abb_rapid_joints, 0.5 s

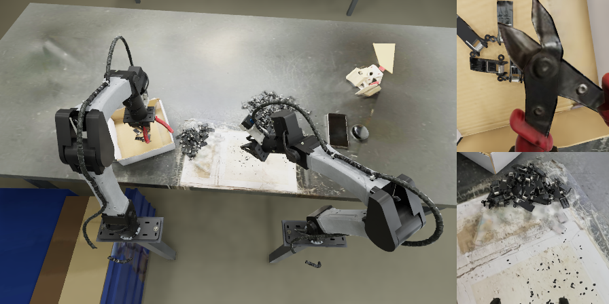R joints 32 71 43 -14 -21 -20, 264 -73 156, 39 67 -63, 87 -49 1, 39. L joints -3 106 85 -69 -1 -8, 346 296 109, 1 1 -100, 9 -100 -1, 20. Camera -173 -4 872, 49 -1 -87, 2 -100 2
T_ROB_R: MoveAbsJ [32.3,71.5,42.9,-14.1,-20.9,-19.5], vmax, fine, tool0;
T_ROB_R: g_MoveTo 38.7;
T_ROB_L: MoveAbsJ [-2.8,106.2,85.4,-68.8,-0.7,-7.8], vmax, fine, tool0;
T_ROB_L: g_MoveTo 20.2;

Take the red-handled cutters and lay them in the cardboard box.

T_ROB_R: MoveAbsJ [32.2,70.8,41.3,-14.8,-21.6,-19.7], vmax, fine, tool0;
T_ROB_R: g_MoveTo 39.9;
T_ROB_L: MoveAbsJ [8.4,114.2,91.5,-67.8,0.1,13.2], vmax, fine, tool0;
T_ROB_L: g_MoveTo 0.0;
